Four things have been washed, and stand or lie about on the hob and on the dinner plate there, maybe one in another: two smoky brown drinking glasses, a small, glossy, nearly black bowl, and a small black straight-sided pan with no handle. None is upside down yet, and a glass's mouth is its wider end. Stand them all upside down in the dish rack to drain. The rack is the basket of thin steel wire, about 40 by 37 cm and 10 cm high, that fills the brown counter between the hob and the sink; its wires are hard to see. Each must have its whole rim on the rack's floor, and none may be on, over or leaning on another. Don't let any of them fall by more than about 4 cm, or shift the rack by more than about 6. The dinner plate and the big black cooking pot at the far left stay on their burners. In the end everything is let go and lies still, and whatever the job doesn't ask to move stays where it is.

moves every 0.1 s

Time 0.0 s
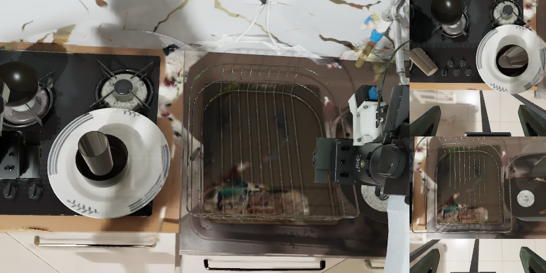C561 R563653327497589546600502501092 L427656323500589546600498505092

L496502509500498499468
L492505517501496498468
L481512537502491496485
L472518550503486494500
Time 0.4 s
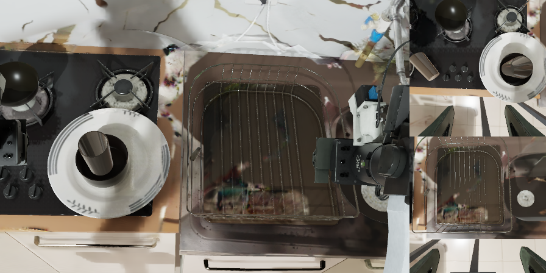C561 R563653327497589546600502501092 L425658329499588547600497507061

L466526557503484492500
L464529558503483490500
L463532555504483490500
L462533554505483489500
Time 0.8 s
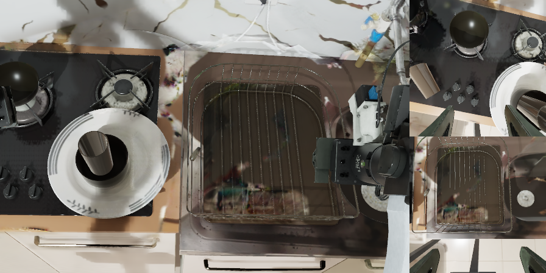C561 R563653327497589546600502501092 L410671351495587550596490527061

L461534550505483490500
L460536548505483489500
L459538546506484490500
L459539545507484491500
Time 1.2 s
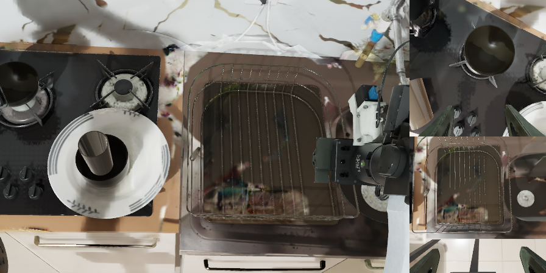C561 R563653327497589546600502501092 L396687367493585552589482543061

L465537538507487492500
L471534534506489492500
L482519523505493494500
L490507516504496496500
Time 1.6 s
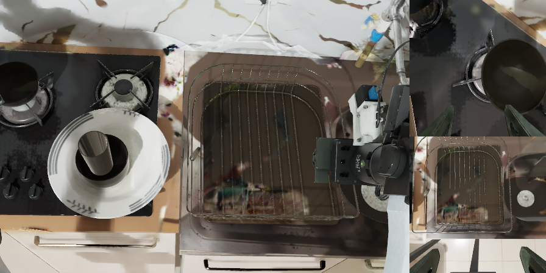C561 R563653327497589546600502501092 L389700375492585553583476551061

L495495512504498498500
L496490511505499499500
L496491510504500499500
L497493509504500499500
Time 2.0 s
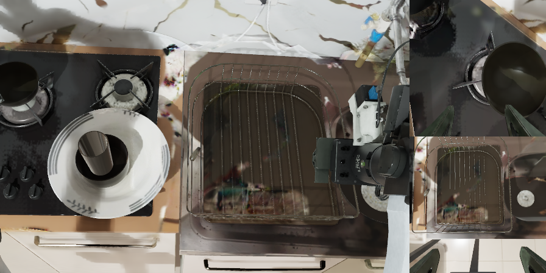C561 R563653327497589546600502501092 L388701376491584553582475552061

L497493509503500499500
L497493508503500499500
L497495506503500499500
L498498503
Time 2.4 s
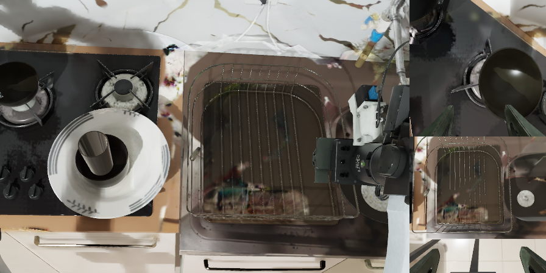C561 R563653327497589546600502501092 L388699377492583555581473552061

L499499502
hold
hold
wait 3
L499504503
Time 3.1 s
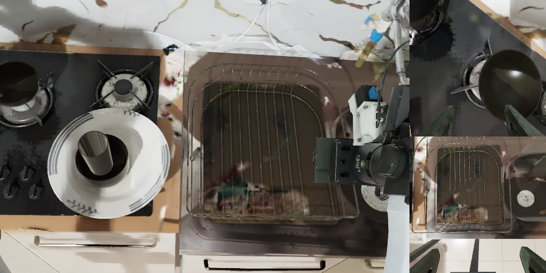C561 R563653327497589546600502501092 L387699378492582556581473552061

L499507507500500499500
L499516512500500498500
L499522515
L500525515
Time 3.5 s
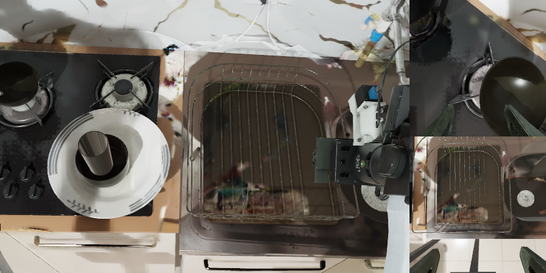C561 R563653327497589546600502501092 L386703381493582557581472552061

L502524515
L502517512
L503510509
L505504505
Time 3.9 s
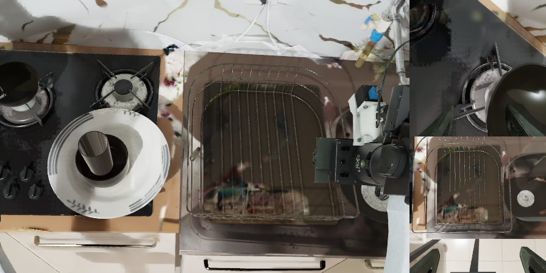C561 R563653327497589546600502501092 L384710385493583556580471553061

L506500504
L506500503
L506500502
R493501508501499504500 L506500502500501500460
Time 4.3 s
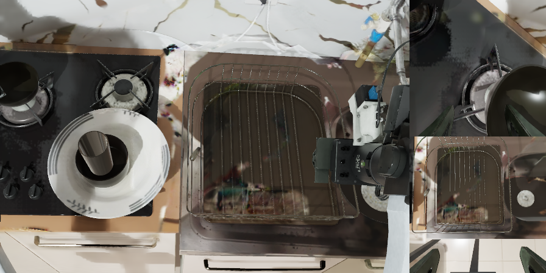C561 R563653327497589546600502501092 L384710385493582556580471553050

R487501515502498508500 L506501502500501500460
R470503533503495518500 L506500502500501500461
R453502546505493527500 L505501501499501500479
R436501552504490535500 L501501499499500500495
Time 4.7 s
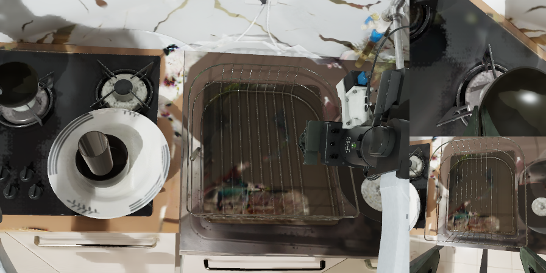C561 R557656338482586548598517507092 L386709387494582557580470551004

R428497550503489539500 L499503497
R422494545501488542500 L499502497
R419490540499487543500 L499501497
R415489532495486543500 L503492499500501500497
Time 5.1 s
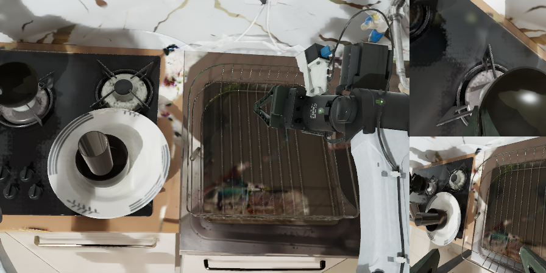C561 R536659355447572545584551518092 L386709386494582557580470552004

R414490526492484542500 L507483501501502499497
R420491517491485536500 L525473507505507498497
R428492510491486531500 L542463515510512497497
R450490502492490522500 L564456519515518495497
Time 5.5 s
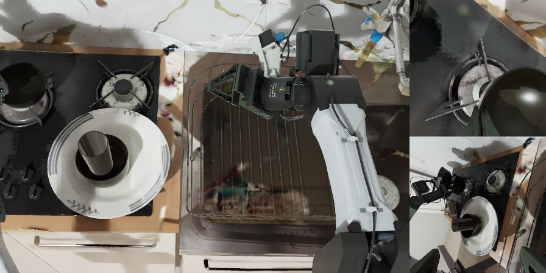C561 R514661364422552533561575526092 L393709387499583556582469548004

R469493496492494515500 L579448519519523493497
R484494496495497509500 L585443511521525491497
R489494496497498506500 L586441506521526490497
R491497496497498505500 L585444497519526489497
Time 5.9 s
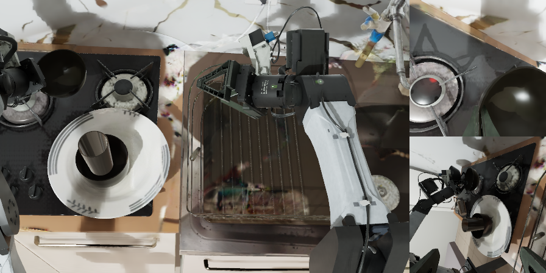C561 R510660364417548530555580523092 L418700392518573566587457523004

R492496496498497504500 L585447492519527489497
R492496496499497503500 L585449484518528489497
R492496497499497503500 L585449479518528488497
R493497498499498503500 L584448472518529488497
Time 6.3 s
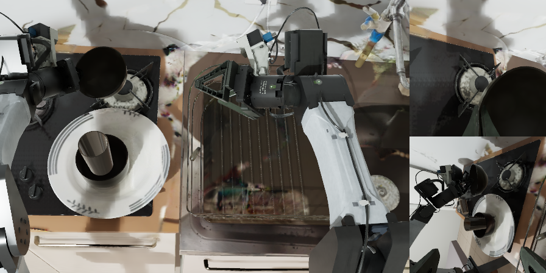C561 R509660364416546528553582524092 L443692390542560568585447495004

R496498499 L583448467518529488497
R498499500 L578449460517530488497
L575451455516530488497
L558458459513525490497
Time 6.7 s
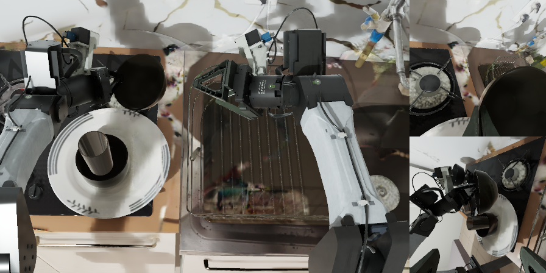C561 R508659363415545527551583523092 L464684382562548562575442470004

L544463465511520492497
L524470476509513494497
L512475483508509496497
L507478487507506497497
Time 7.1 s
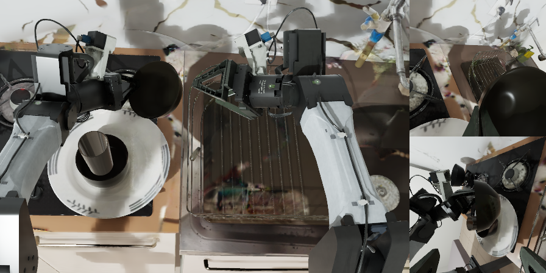C561 R508659363415545527551583524092 L474680377572542556568439459004

L506478488507506497497
L505478488506505497497
L505478488506505497497
L504480491506504498497
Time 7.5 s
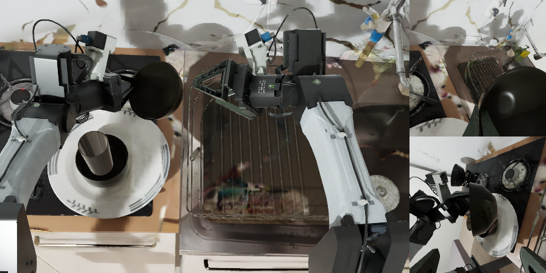C561 R508659363415545527551583524092 L475677375574539555565440455004

L503487494504503499497
L501497497
L500503499
L499504500
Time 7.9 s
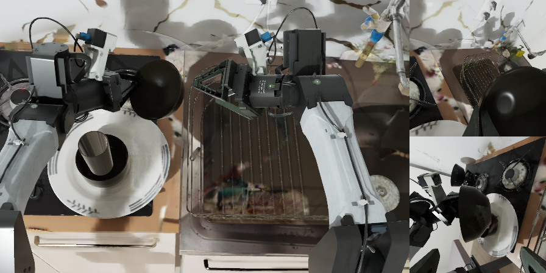C561 R508659363415545527551583524092 L475674373576537554564440451004

L499503501
L499503501
L499503501
L499502501
L499502501
L499502501
L499502501
L499502501
L499502501
L499502502
L499502501
L499501501
L499502501
L499502501
R496502501501500499500
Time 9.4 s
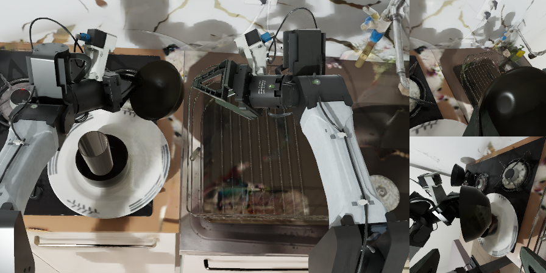C561 R508659363415545527551583524092 L475674373575537554564440452004

R491505502502499499500
R482510504503498498500
R476514506504498497500
R474518507502500497500
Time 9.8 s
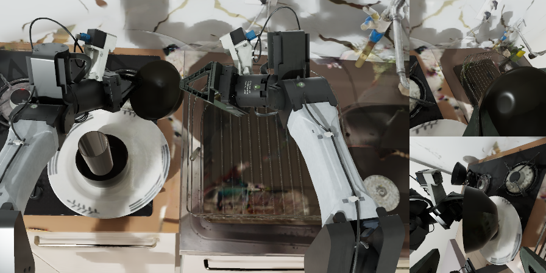C561 R501661365414544527551580532092 L475675373575537554564440452004

R476519508
R479518509497503498500
R480517510497503499500
R483515509497503499500
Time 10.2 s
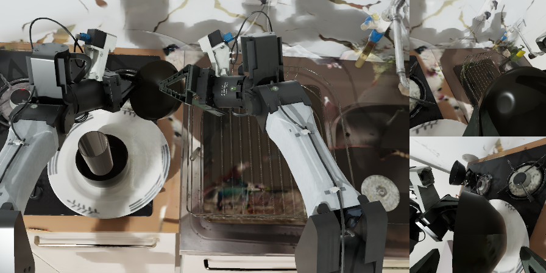C561 R492666367414544527551579533092 L475675373575537554564440452004

R486513507497503499500
R493509505497503499500
R498505504498503499500
R501503503
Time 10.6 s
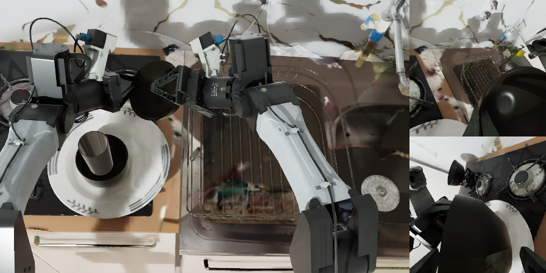C561 R489669368415545527552580531092 L475675374575537554564440452004

R501502503
R501502502
R501502502
R501501502500501499460
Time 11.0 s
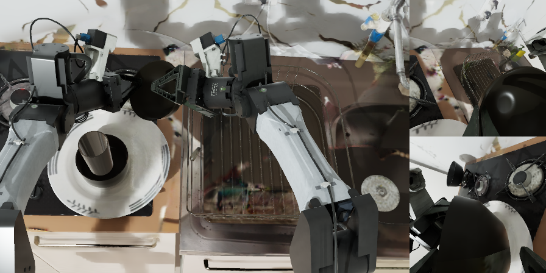C561 R489669368415545527552580530092 L475675374575537554564440452004

R501501501500500499460
R500501501500500500464
R500500500500500500482
R500499500500500500487
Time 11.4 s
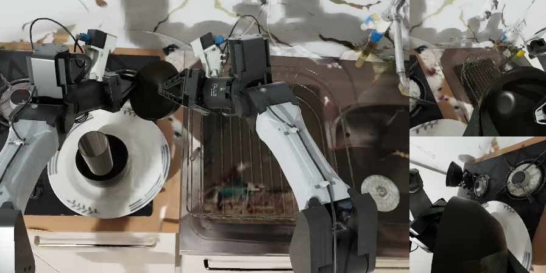C561 R489669369416546528553580529049 L475675374575537554564440452004

R500499500500500500487
R500498500500500500487
hold
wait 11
L500500500500500500540
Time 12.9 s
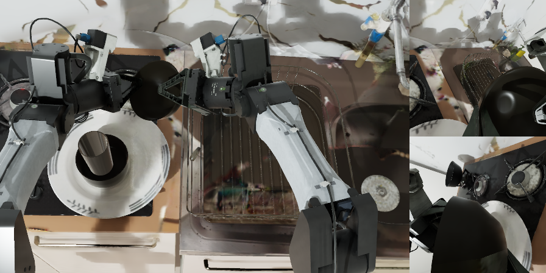C561 R489670369416547528553580529049 L475675374575537554564440452012

L500499500500500500540
R500497501 L500499500500500500540
R499493500 L500499500500500500518
R499492499502499502490 L500499500500500500508
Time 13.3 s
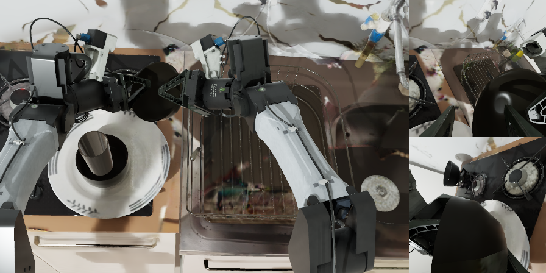C561 R490671369416548527554579527049 L475675374575537554564440452059

R499493499
R499493499
R499493499
R500494498 L495497497
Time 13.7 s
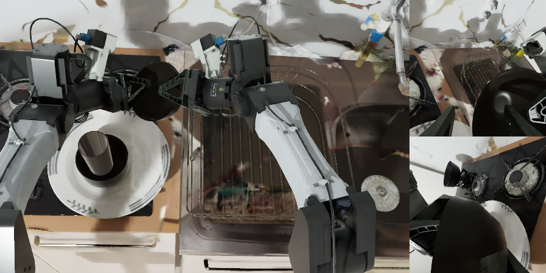C561 R489671369416547528554579528049 L475675373576537554564440452059

R499494498 L490494493
R502494501504499499490 L475489484
R504493504506500497490 L461482477503499501500
R512495513514502491490 L450477466508497506533
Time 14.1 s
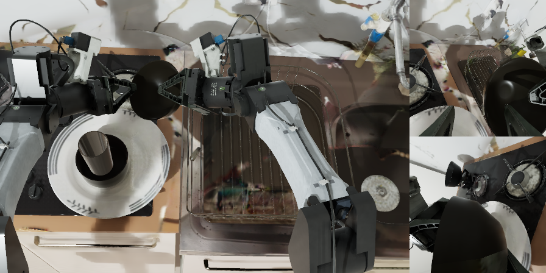C561 R489670370416546528554579530049 L466674369574539555566439456068

R521498521522503485490 L449479457511497510533
R531506529528505479490 L458488444514495518515
R537510533532505474490 L467496436516494524500
R545514536533506470490 L477512432515491529500
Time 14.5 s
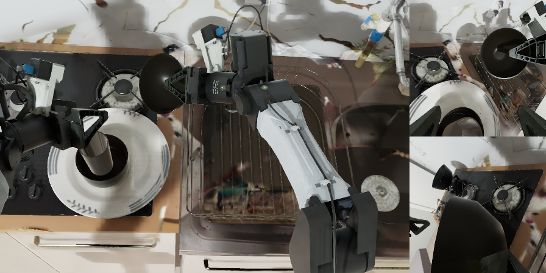C561 R494670375424551541565559547049 L453669350563543564577455454091

R550519535532507467490 L479525435515488533500
R553524532529506465490 L481541450511487532500
R556528528527507463490 L482549465509486530500
R558527526525507461490 L486541485504489522500
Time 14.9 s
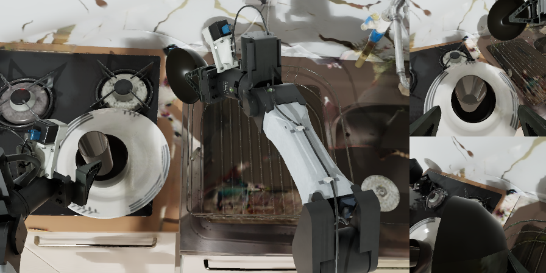C561 R504674384441555559579522558049 L449678333543547577590486458091

R560527524523507459490 L489532494500491514500
R562524521521507457490 L490517501500493509500
R565523519519507456490 L493512499499495505500
R567524515516508455490 L496507499500497504500
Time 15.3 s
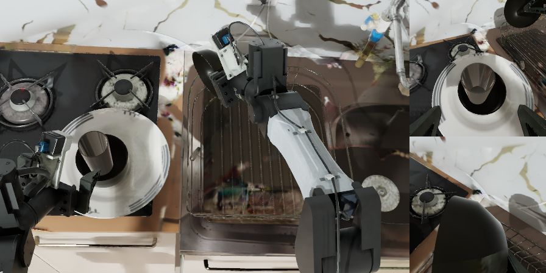C561 R517680390463557574580479556049 L447683332535550579593494463091

R569524512514508454490 L497506499500498503500
R570525507511509453490 L498506499
R571525504508510453490 L499506499
R572526500505510452490 L499505499
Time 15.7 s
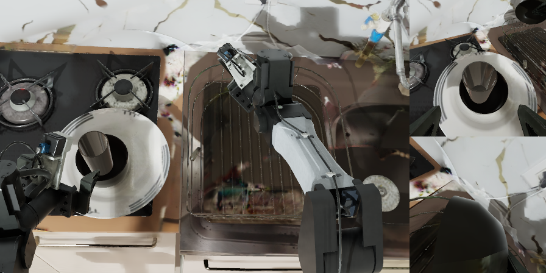C561 R529686394485555582568446549049 L447684332533550580593495464091

R572527497503511452490 L499503499
R573534491499512452490
R573540487495514452490
R566548484492514457490
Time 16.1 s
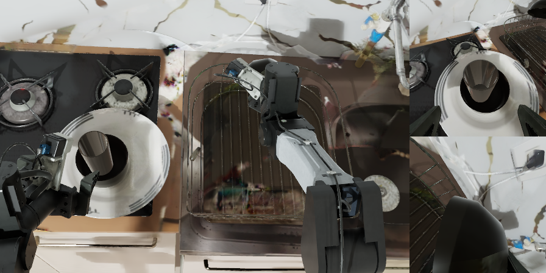C561 R546692394515547587539416538049 L446684332532551580593496465091

R559554482490514462490
R546551481489511472490
R535541483489510480490
R527526486492508487490
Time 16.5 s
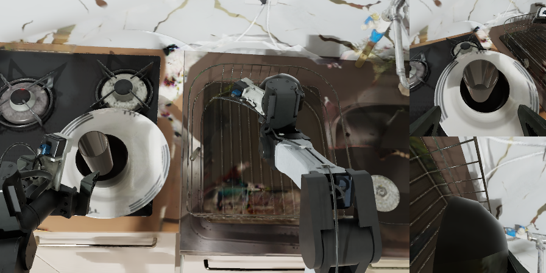C561 R554702392529545584520411541049 L446684332532551580593496465091

R522517489494508491490
R520518489495507493490
R519518489495507494490
R519519489494507495490
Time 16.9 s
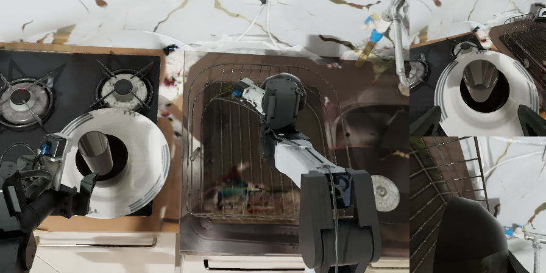C561 R555702392531545584518411541049 L446684332532551580593496465091

R519519489494507495490
R517516491495507496490
R512512493496505497490
R506507496498503498490
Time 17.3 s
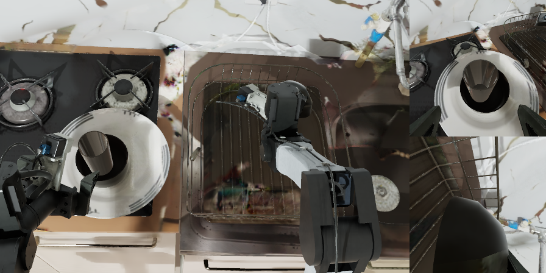C561 R559706390537547581517412543049 L446684332532551580593496465091

R502503498
hold
hold
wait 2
R499504503
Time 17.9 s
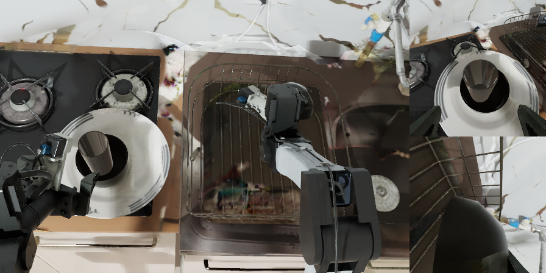C561 R560707390538547580517412544049 L446684332532551580593496465091

R498508505
R498515507499500500490
R498518509
R498515509
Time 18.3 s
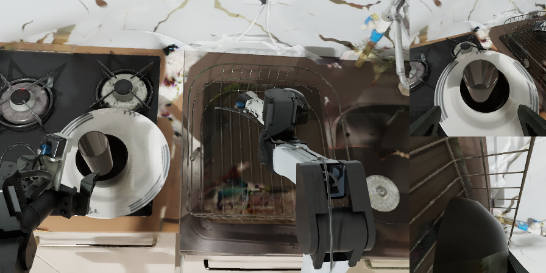C561 R560714390539549578517413546049 L446684332532551580593496465091

R498509508
R497505506
R497505504
R497505503 L501501502
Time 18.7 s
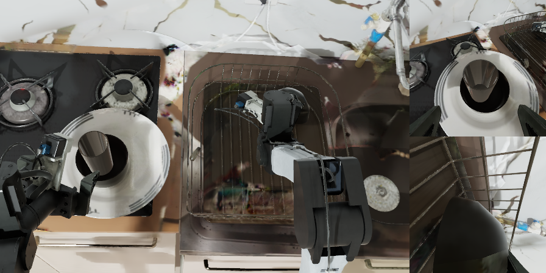C561 R560715391539547579517412544049 L447684332532551580593496465091

R497505503 L502502503
R497505503499499501540 L505509509
R497505503498499501540 L507516516
R497504503498499501528 L508523521498498499500
